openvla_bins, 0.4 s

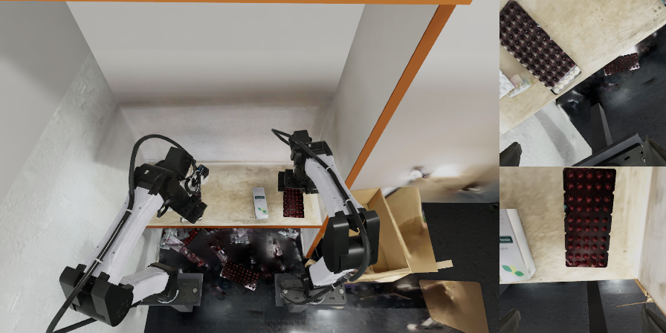R 158 79 904, 1 46 89, 100 4 -3, 92. L -187 119 819, 9 37 92, 82 50 -28, 92. Camera 1310, 1 -57 -82

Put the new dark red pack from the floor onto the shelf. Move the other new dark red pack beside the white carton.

131 147 159 109 129 131 255 154 156 138 117 142 165 255
